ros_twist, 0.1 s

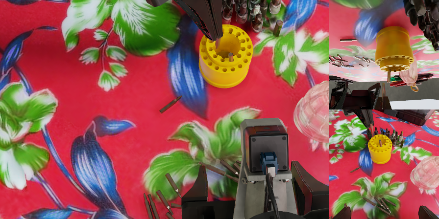R 229 52 66, 48 70 -53, 82 -57 0, 78. L 282 176 94, -1 -66 -75, 100 -2 1, 3. Camera 43 -74 833, 20 27 -94, 80 -60 0

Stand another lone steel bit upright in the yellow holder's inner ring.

right_twist: {linear: {x: 0.000, y: 0.000, z: 0.000}, angular: {x: 0.00, y: 0.00, z: 0.00}}
right_gripper: {position: 0.077}
left_twist: {linear: {x: -0.003, y: 0.000, z: -0.020}, angular: {x: 0.00, y: 0.00, z: 0.00}}
left_gripper: {position: 0.000}
